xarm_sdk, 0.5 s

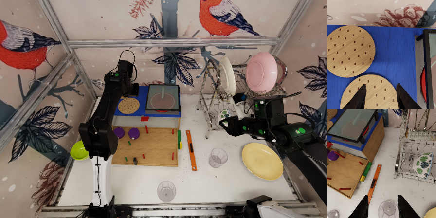R 299 -199 293, 64 35 -68, 33 -93 -16, 39. L 553 237 223, 55 0 -83, -2 -100 -1, 44. Camera -48 61 797, 64 0 -77, -1 -100 -1
right.set_servo_cartesian([298.5, -198.6, 293.3, -166.7, -45.4, 10.0])
right.set_gripper_position(369)
left.set_servo_cartesian([553.5, 237.1, 223.5, -179.4, -33.6, -1.3])
left.set_gripper_position(411)

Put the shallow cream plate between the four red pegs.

right.set_servo_cartesian([338.0, -234.8, 383.9, -169.7, -66.1, 24.0])
right.set_gripper_position(371)
left.set_servo_cartesian([553.4, 237.1, 223.3, -179.4, -33.6, -1.3])
left.set_gripper_position(417)
